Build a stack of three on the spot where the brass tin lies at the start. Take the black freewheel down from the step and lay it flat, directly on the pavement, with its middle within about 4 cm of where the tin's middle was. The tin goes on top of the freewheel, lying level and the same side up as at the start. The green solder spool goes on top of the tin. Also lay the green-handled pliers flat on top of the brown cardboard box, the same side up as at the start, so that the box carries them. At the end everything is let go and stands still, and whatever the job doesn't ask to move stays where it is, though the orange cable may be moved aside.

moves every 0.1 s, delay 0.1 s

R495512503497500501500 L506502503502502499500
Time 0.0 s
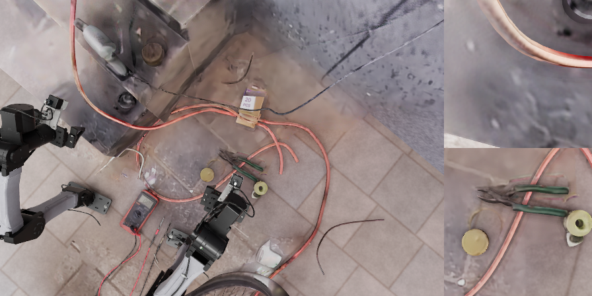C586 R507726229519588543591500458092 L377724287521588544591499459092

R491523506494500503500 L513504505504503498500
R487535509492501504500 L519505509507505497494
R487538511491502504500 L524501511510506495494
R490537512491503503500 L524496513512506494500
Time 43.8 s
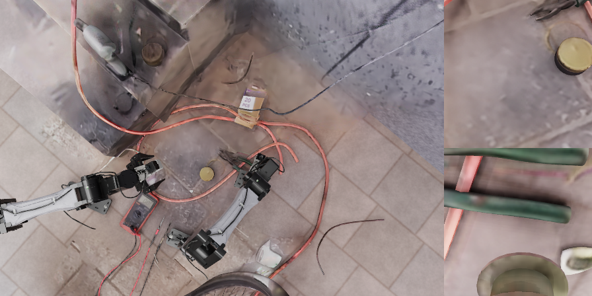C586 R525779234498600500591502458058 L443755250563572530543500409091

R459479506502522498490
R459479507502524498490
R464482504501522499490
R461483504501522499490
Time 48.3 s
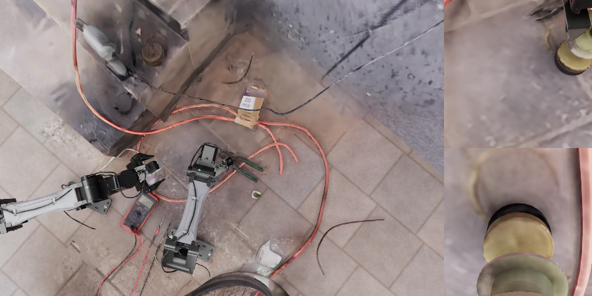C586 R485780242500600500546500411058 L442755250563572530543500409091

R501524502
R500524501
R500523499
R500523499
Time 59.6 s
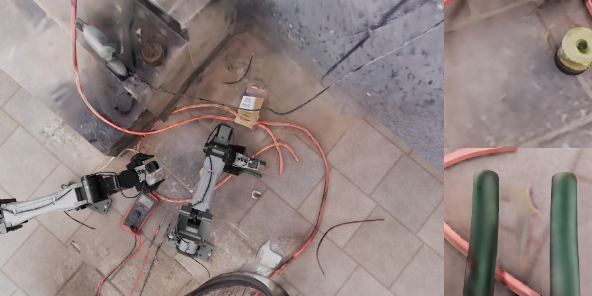C586 R524779253560578482475497403065 L442755250563572530543500409091

R505488541504469497490
R506486543506469497490
R506483546507469496490
R507482548508469496490
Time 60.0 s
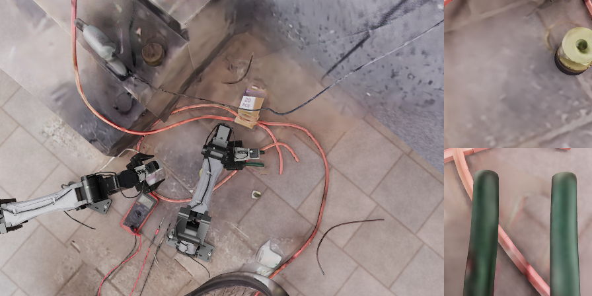C586 R524780261560580498506492400065 L442755250563572530543500409091

R508482548509470495490
R508481548509470496490
R507479549510470496490
R508477549511470495490
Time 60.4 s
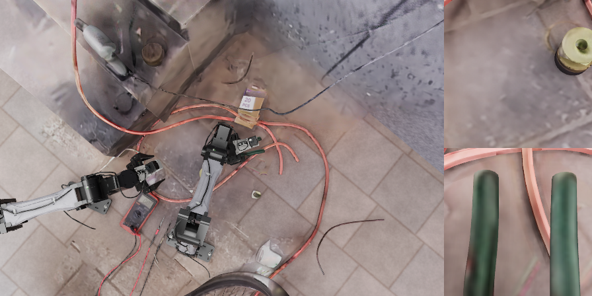C586 R523781270556582513534492406065 L442755250563572530543500409091

R510476550512470495490
R510475550513470495490
R510475551513470496490
R510474553513470495490
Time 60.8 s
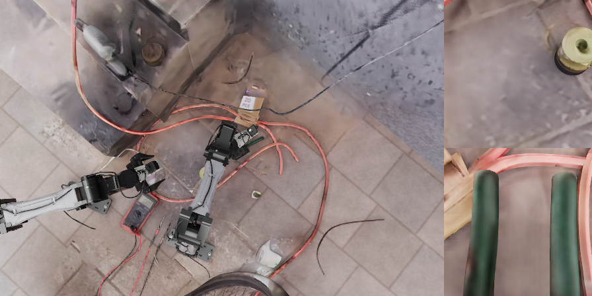C586 R524781277547584527557494418065 L442755250563572530543500409091

R510473555514470495490
R510473551514477495490
R510478549514479495490
R510484546512480495490
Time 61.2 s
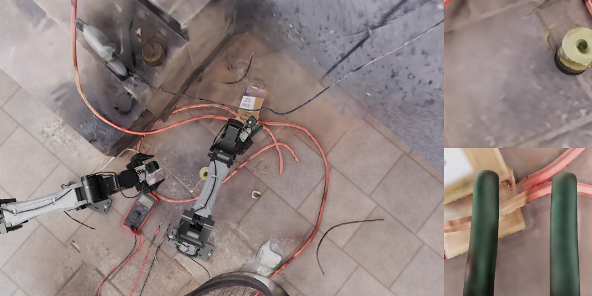C586 R524777284539583539574498433065 L442755250563572530543500409091

R510487545512481496490
R511486542512484496490
R511484539513486495490
R510483538513487495490
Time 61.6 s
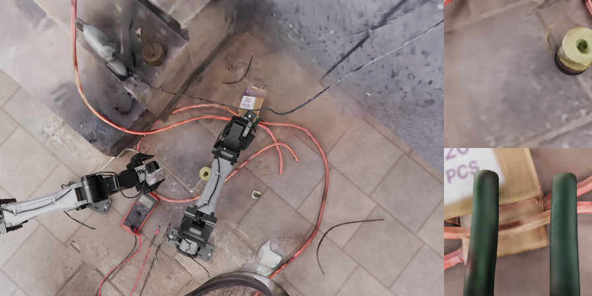C586 R524778289532584544583498444065 L442755250563572530543500409091

R511483538512487495490
R511483539513487496490
R511484537512488496490
R510486531511491496490
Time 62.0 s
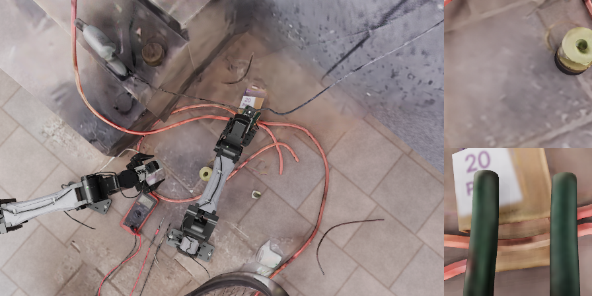C586 R524776292528583548587500451065 L442755250563572530543500409091

R509487528510493496490
R508489525510495496490
R509489524510496496490
R509489523510496497490
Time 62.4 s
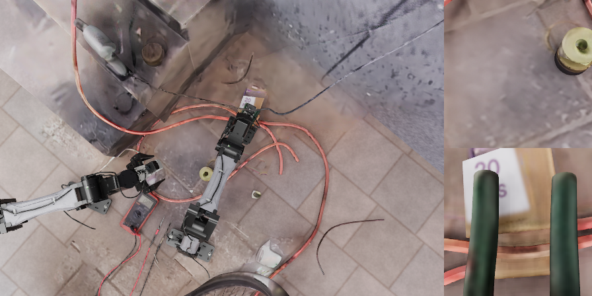C586 R524776294526583550589500454065 L442755250563572530543500409091

R509489523510496497490
R509489522510497497490
R509488520510498496490
R507486518509499496490
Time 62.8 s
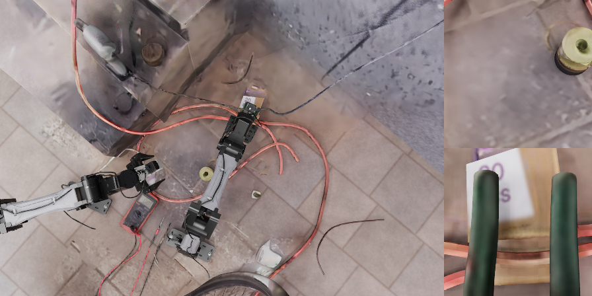C586 R525777296524582552590501457065 L442755250563572530543500409091

R506486515508500496490
R505489511507500497490
R504493507504500498490
R502497503
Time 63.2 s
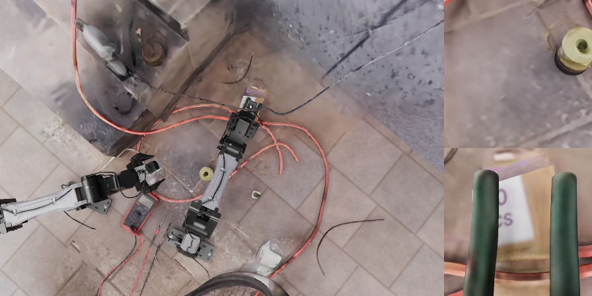C586 R526774300526578557590501457065 L442755250563572530543500409091

hold
hold
hold
R505504511
R510507522
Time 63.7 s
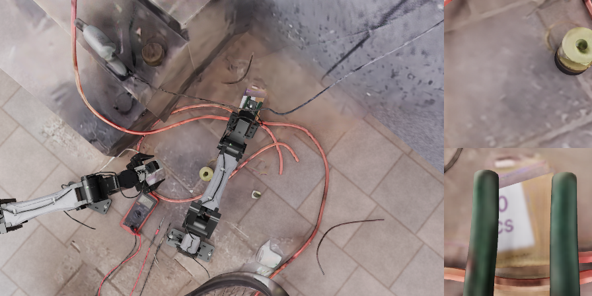C586 R527773300526577558590501457065 L442755250563572530543500409091

R514513530
R511520525497500502490
R507522517495499502490
R504521510494499503490
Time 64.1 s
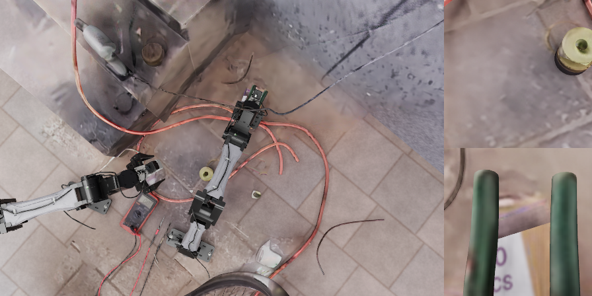C586 R533775313528574561590501457065 L442755250563572530543500409091

R501520503494499503490
R499520499495500503490
R497520496495500503490
R498519496495500503490
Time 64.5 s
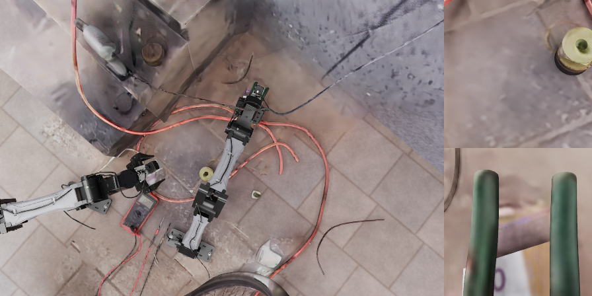C586 R534779316528575561591501458065 L442755250563572530543500409091

R498518497495500502490
R499515498496500502490
R499514498497500502490
R499513498497500502490
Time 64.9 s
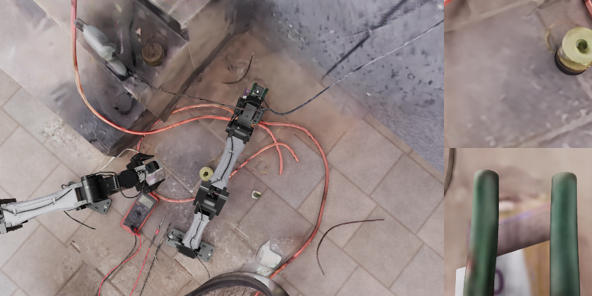C586 R534783316527576559591501458065 L442755250563572530543500409091

R498511498
R499508497
R499506497
R499504497
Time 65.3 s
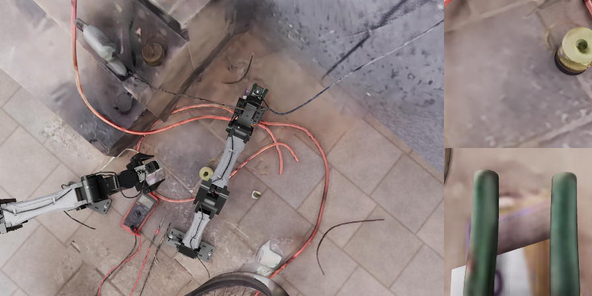C586 R534785316526576559591501458065 L442755250563572530543500409091

R499504497
R498504497
R498504497
R498504497
R499504497
R499504497
R499504497
R499504498
R499503498
R499502499
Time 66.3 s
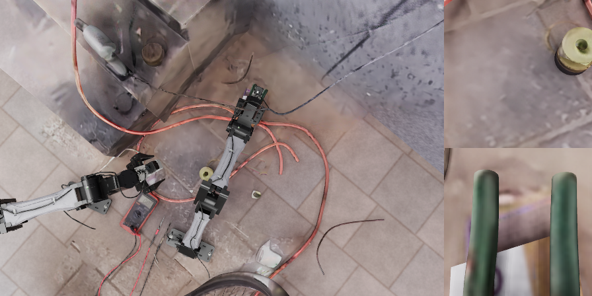C586 R534786316526577558591501458065 L442755250563572530543500409091

hold
hold
hold
hold
R500499501500500499521
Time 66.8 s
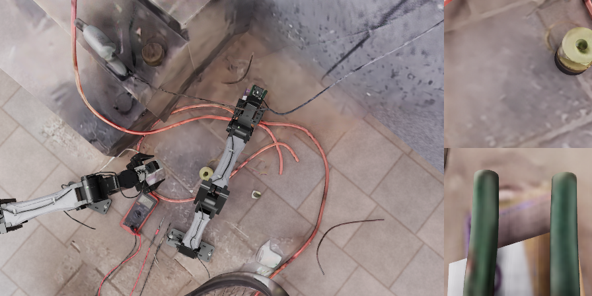C586 R534786316526578557591501458065 L442755250563572530543500409091

R500499501500500499521
R500499500500500499517
R499503499
R499505498
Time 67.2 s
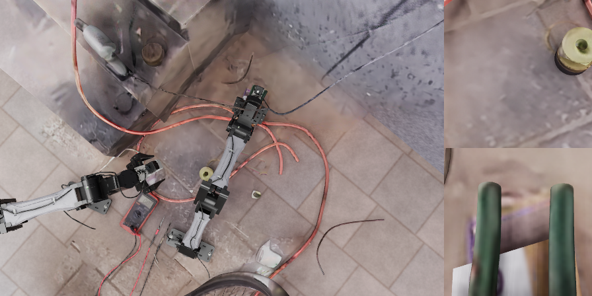C586 R534784316526577558591501458084 L442755250563572530543500409091

R499505498
R496494491
R492484483
R485471468499500500505
R481448459502500499505
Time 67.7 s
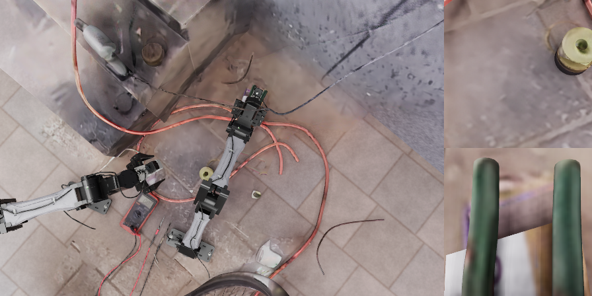C586 R532788312525580555591501458086 L442755250563572530543500409091

R479445455504500498505
R482448461506500497500
R485462467506500497500
R490475476504500498500
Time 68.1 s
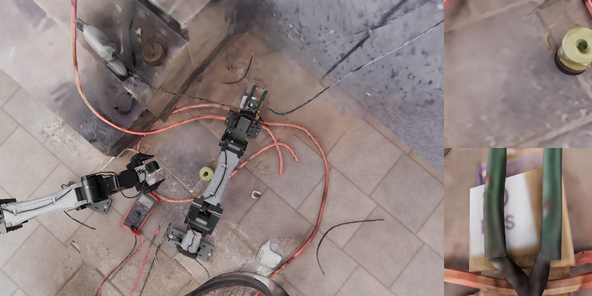C586 R525776298524579556591501458091 L442755250563572530543500409091

R491482479503500498500
R493481482504500498500
R493479482504500498500
R495475486505500498500
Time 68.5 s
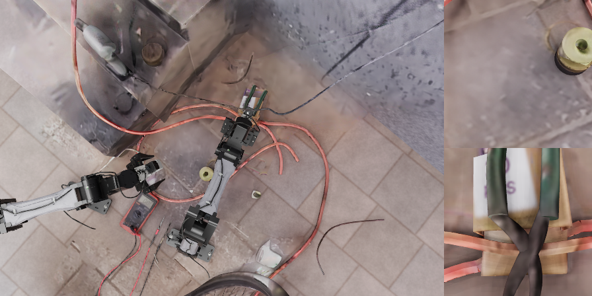C586 R523777292524581554591501458091 L442755250563572530543500409091

R497475489505500497500
R497478490505500497500
R497481489504500498500
R497482489504500498500
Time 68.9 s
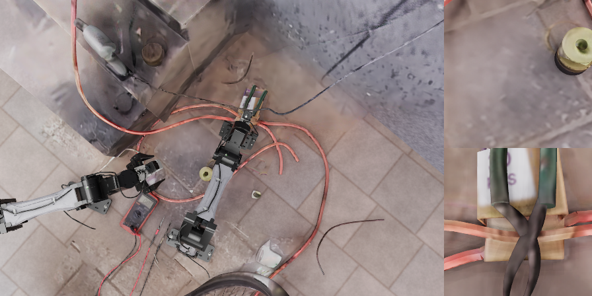C586 R521774289524580555591501458091 L442755250563572530542500409091

R497481489504500498500
R498481491504500498500
R500481494504500498500
R501483496504500498500
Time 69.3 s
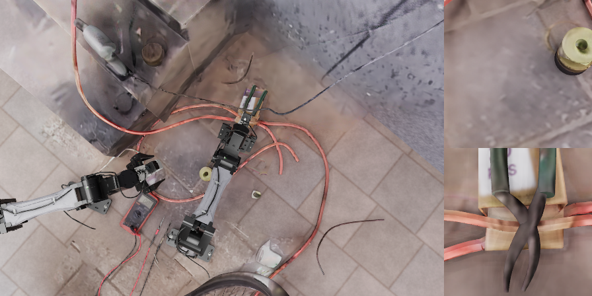C586 R520773287524580555591501458091 L442755250563572530542500409091

R501484496504500498500
R501484496504500498500
R500484496504500498500
R501485497503500498500
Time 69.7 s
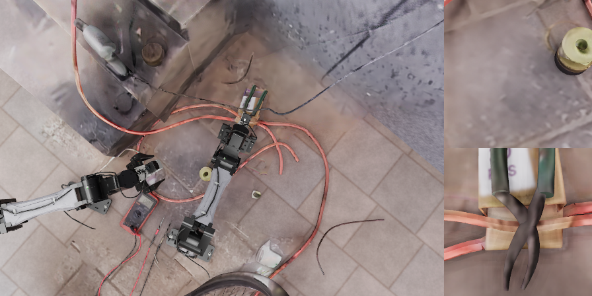C586 R520772287525579556591501458091 L442755250563572530542500409091

R501489499
R501497500
R500502499
R500503499
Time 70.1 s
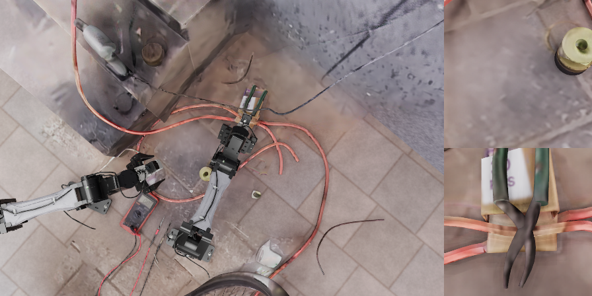C586 R520769287526577558591501458091 L442755250563572530542500409091

R500503499
R500503499
R500503499
R500502500
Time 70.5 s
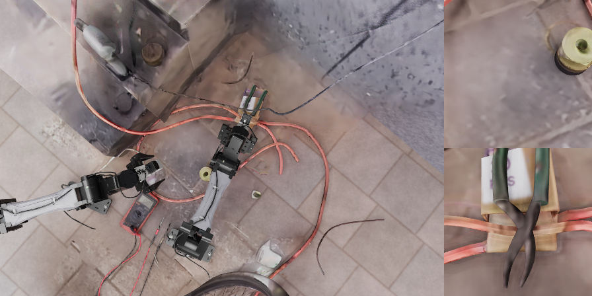C586 R520769287526577558591501458091 L442755250563572530542500409091

hold
hold
hold
hold
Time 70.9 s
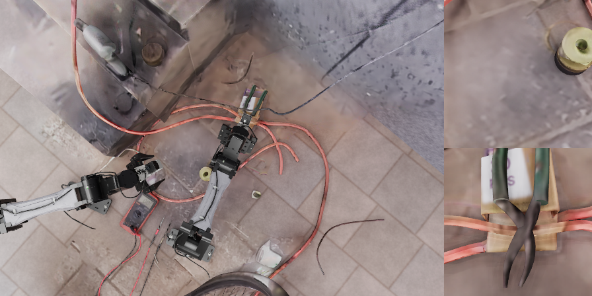C586 R520769286526577558591501458091 L442755250563572530542500409091

hold
hold
hold
hold
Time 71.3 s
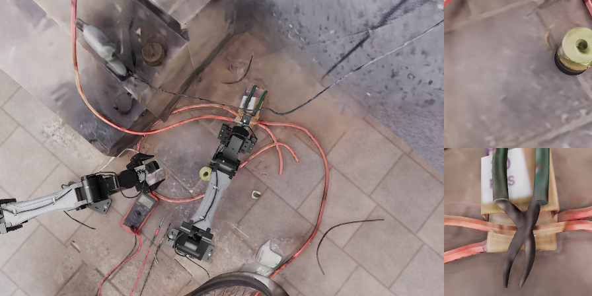C586 R520769286526577558591501458091 L442755250563572530542500409091

done
